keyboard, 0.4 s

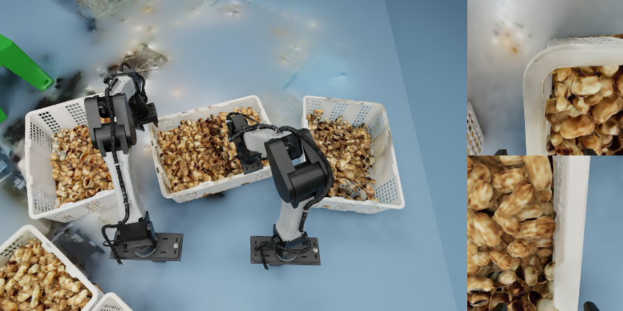R 81 873 455, 12 98 18, 31 13 -94, 49. L -303 879 617, 10 99 3, 95 -11 30, 49. Camera 1075, 2 87 49, 100 -2 0

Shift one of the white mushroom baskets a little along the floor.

R> x2 L> x1
